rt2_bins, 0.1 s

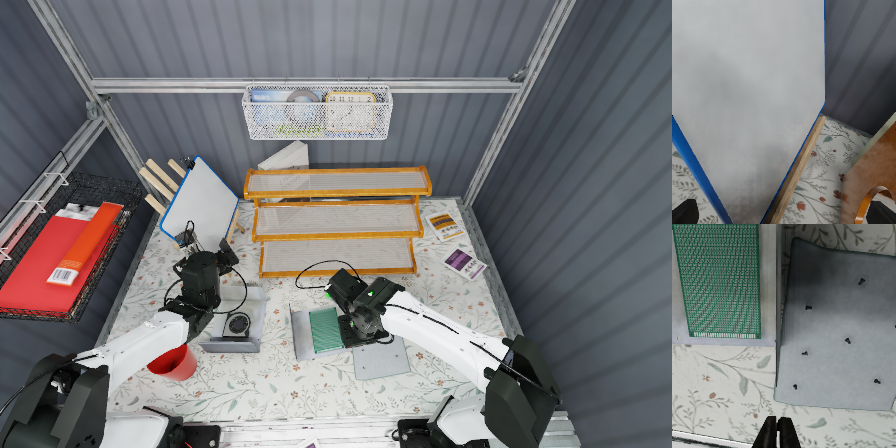R 197 -117 117, 11 6 -99, 19 -98 -4, 4. L 407 269 191, 92 29 -28, 35 -91 21, 92. Camera -79 -46 880, 63 -3 -77, -3 -100 1

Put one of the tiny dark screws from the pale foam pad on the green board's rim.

0 130 143 118 130 126 129 255 128 128 128 128 128 128 0
